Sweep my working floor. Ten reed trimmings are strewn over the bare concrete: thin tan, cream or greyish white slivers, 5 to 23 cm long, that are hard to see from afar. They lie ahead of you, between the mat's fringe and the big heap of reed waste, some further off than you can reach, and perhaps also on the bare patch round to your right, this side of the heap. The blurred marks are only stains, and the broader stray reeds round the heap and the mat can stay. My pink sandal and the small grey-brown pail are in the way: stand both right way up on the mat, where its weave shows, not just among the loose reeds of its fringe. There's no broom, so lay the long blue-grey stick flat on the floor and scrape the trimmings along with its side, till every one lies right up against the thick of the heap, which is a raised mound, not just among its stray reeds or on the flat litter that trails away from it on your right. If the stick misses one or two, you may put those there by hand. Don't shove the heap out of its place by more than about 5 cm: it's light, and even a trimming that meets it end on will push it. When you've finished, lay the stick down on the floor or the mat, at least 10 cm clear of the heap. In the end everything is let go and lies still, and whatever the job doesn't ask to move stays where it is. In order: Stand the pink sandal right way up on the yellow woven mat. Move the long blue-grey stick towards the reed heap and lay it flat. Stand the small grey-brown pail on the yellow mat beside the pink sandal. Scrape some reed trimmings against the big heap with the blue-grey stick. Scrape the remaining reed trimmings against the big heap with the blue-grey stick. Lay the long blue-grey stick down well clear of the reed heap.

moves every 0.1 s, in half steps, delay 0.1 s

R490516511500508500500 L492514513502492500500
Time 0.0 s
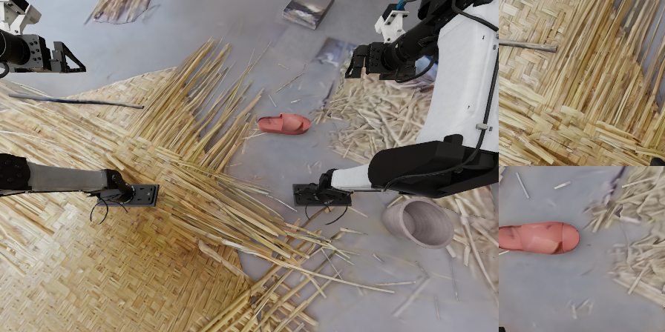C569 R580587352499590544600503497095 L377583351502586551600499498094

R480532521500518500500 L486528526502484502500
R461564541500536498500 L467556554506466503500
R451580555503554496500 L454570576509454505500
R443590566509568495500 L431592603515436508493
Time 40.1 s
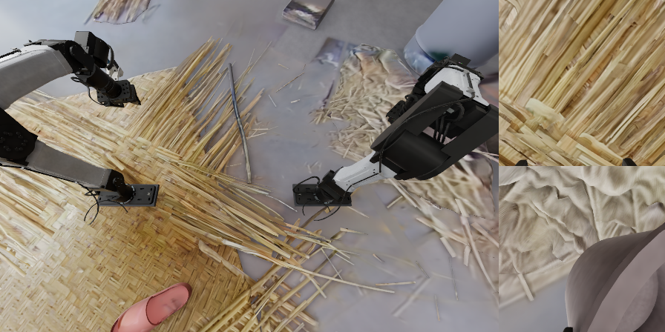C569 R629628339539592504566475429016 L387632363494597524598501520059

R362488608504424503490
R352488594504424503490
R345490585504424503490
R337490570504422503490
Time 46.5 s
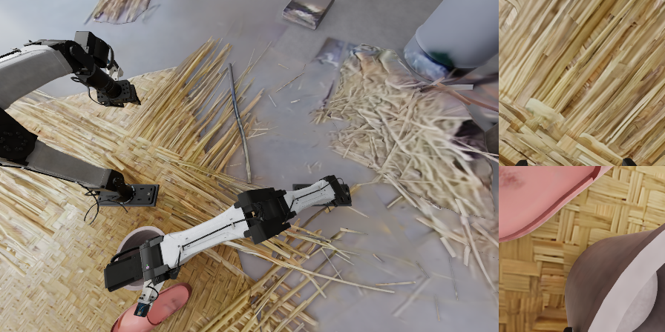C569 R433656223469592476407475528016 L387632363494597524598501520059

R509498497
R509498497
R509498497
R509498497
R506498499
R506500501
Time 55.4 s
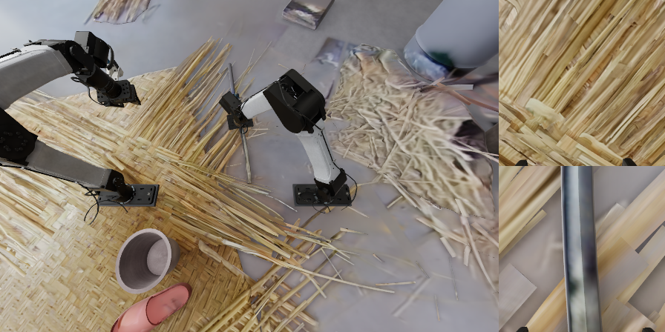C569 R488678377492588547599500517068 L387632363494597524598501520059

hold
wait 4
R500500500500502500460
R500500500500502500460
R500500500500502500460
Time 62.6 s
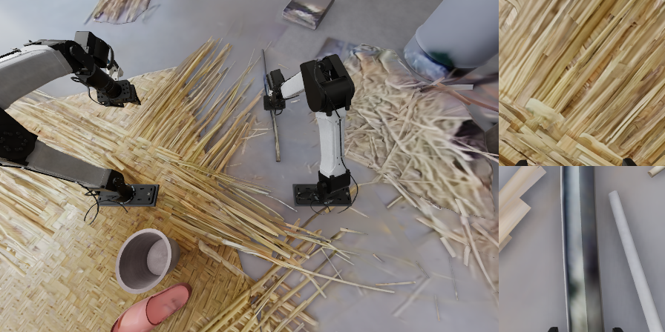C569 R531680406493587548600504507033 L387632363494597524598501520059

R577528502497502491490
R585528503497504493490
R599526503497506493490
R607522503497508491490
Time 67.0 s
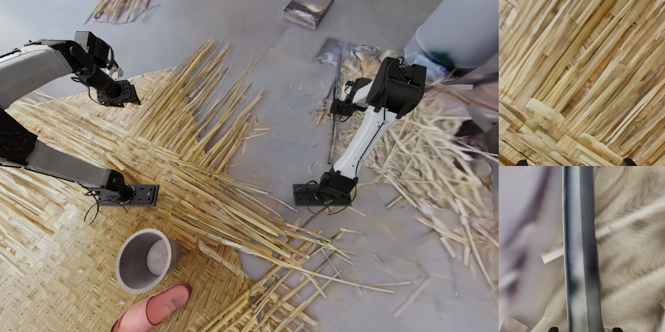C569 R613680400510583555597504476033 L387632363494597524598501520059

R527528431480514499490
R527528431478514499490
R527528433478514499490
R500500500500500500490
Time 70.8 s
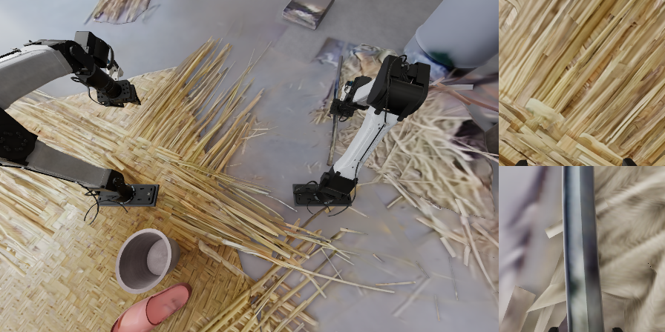C569 R610676395513586549597500474033 L387632363494597524598501520059

R455338513523496495490
R470328510527498496490
R478344513527500496490
R479370515525498498490
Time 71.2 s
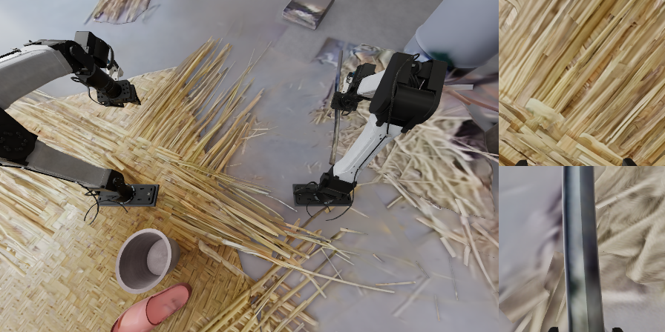C569 R604659389514587547597499474033 L387632363494597524598501520059

R480410525522496499490
R481438533522496499490
R483446542524494500490
R486444550527494498490
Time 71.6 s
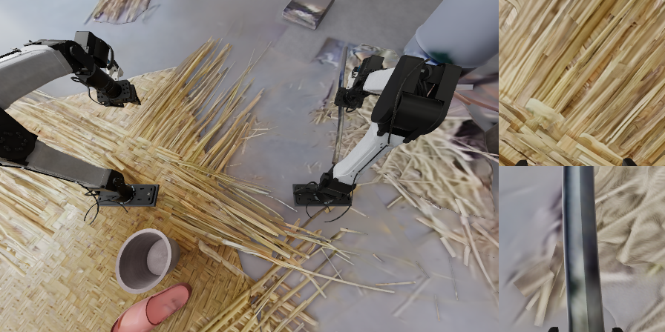C569 R603652385514588546596499473033 L387632363494597524598501520059

R487438557529494496490
R489436559531494497490
R491436557531494497490
R498440554529496494490
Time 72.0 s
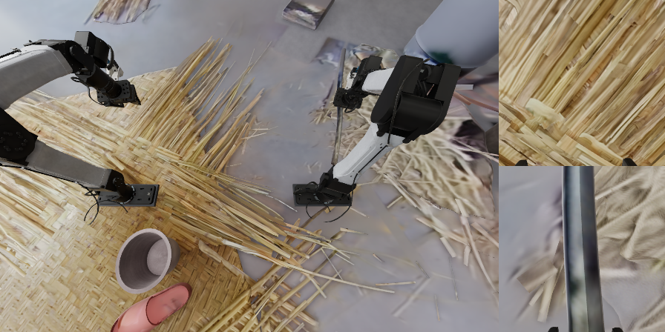C569 R602652385514588546596499473033 L387632363494597524598501520059

R503452547525496496490
R504468537519498497490
R504482525510498498490
R502492512
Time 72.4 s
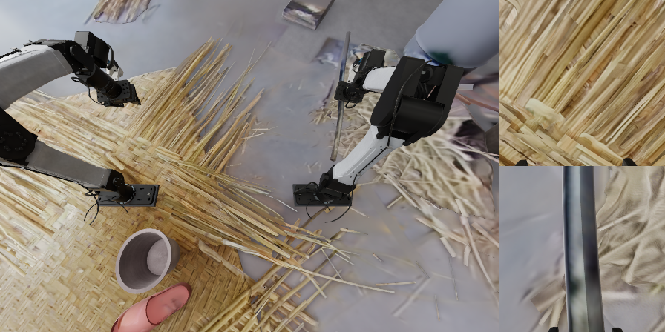C569 R602646391515582555597500474033 L387632363494597524598501520059

R501500504
R500504500
R498506498
R498506498
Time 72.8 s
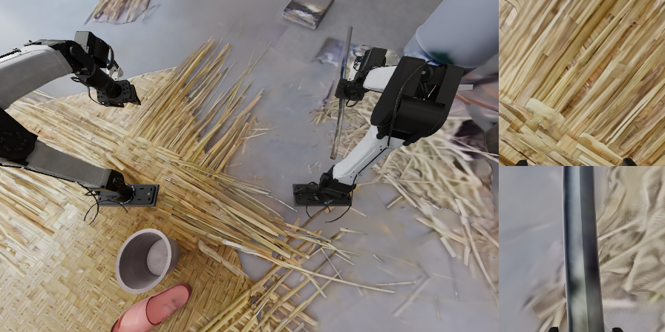C569 R602644392515581557597500475033 L387632363494597524598501520059

R498506498
R499506496
R501506496
R501506496
R501506496
R501506496
R501506496
R501506496
R501506496
R506494485498510502490
R514482474498520502490
R526460449498538502490
R539436431498554502490
R545418416498566500490
R549420406496572501490
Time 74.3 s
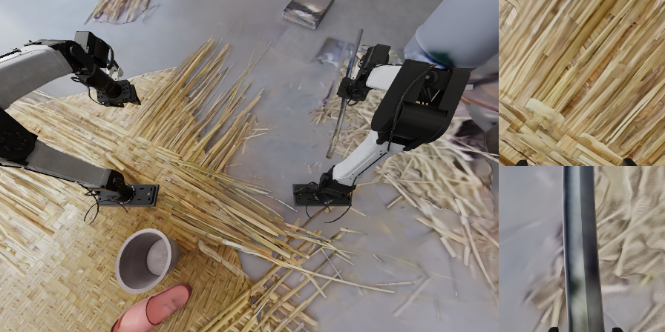C569 R604639387521582553592501462033 L387632363494597524598501520059

R554434399493576503490
R561440394491578503490
R568448387492580501490
R571450384492580499490
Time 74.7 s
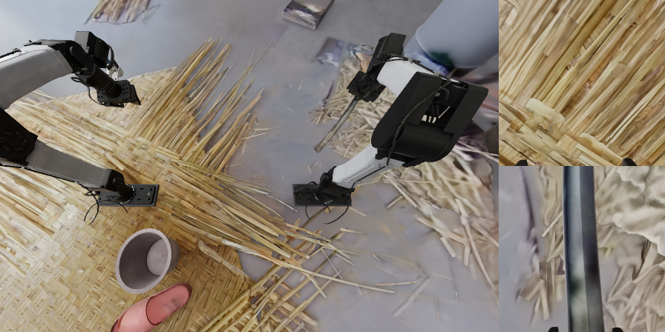C569 R610629376535583543576503435033 L387632363494597524598501520059

R575458380494580497490
R578462379494580497490
R579470373495578495490
R577474370493578493490
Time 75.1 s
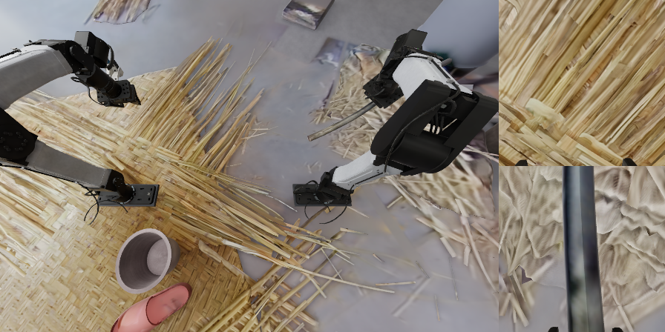C569 R620623362545585527548502412033 L387632363494597524598501520059

R569476367493576493490
R563476366493576493490
R556476363493576493490
R548474362493576491490
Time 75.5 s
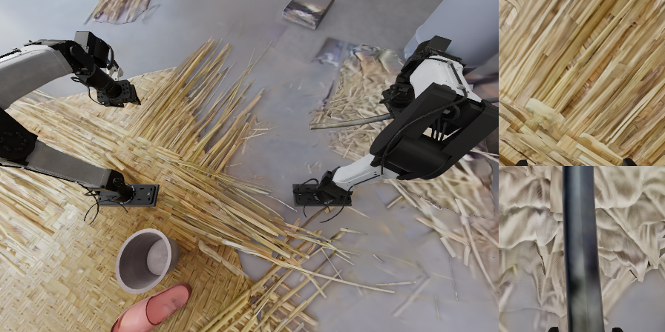C569 R631622345551586509515501401033 L387632363494597524598501520059

R538474360491576491490
R530474359491576493490
R525476354489576492490
R523478350489576492490
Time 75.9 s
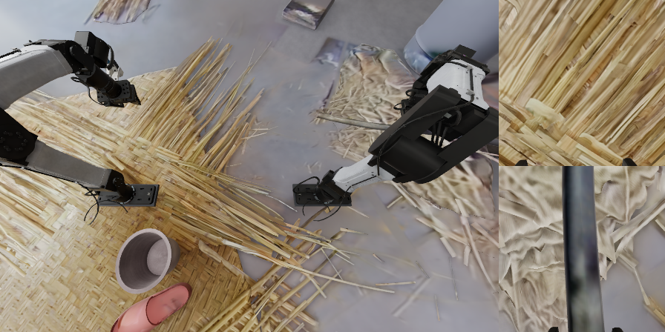C569 R638620328550586491479502402033 L387632363494597524598501520059

R529482341487574494490
R534484333487574494490
R547490327484568496490
R556496324484562498490
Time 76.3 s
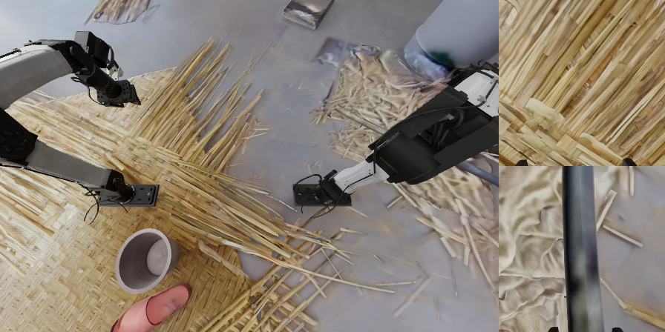C569 R644619307544586474445503417033 L387632363494597524598501520059

R556506324484552500490
R555512326484542501490
R543514329484534501490
R534514331486530502490
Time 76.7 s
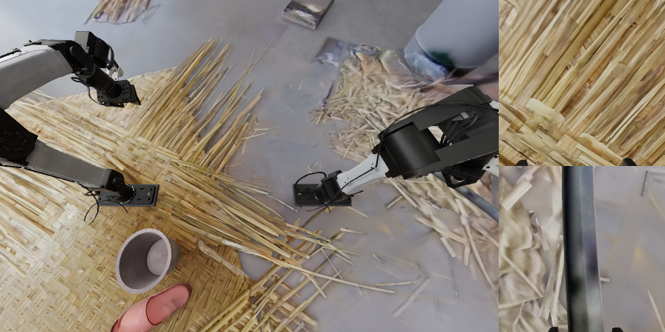C569 R654621280534585460422503438033 L387632363494597524598501520059

R528520334488522502490
R524526336491514505490
R523536340491502505490
R523544342493492505490
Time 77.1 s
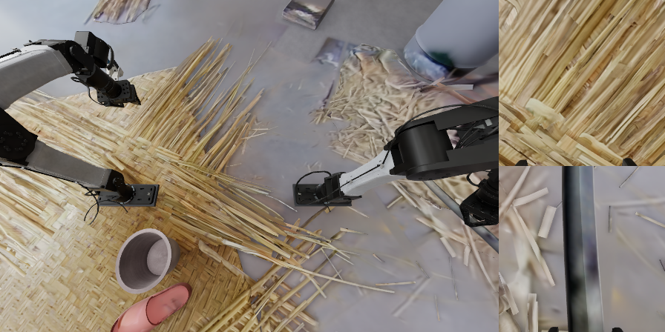C569 R658625253527584454413501451033 L387632363494597524598501520059

R528556348493478503490
R527568352493468503490
R523576354493460503490
R518580357495454503490
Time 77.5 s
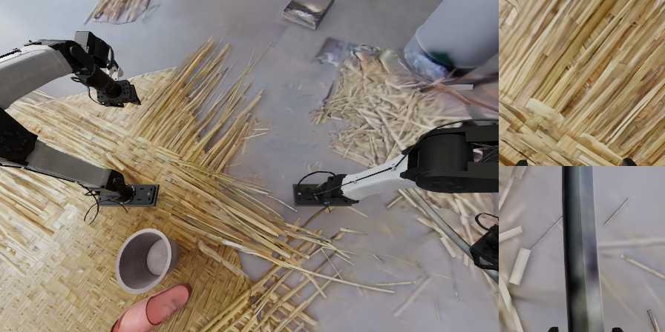C569 R661633227529584454415501448033 L387632363494597524598501520059

R512578358496452501490
R508572358494450499490
R506558355493450495490
R507546351491450493490
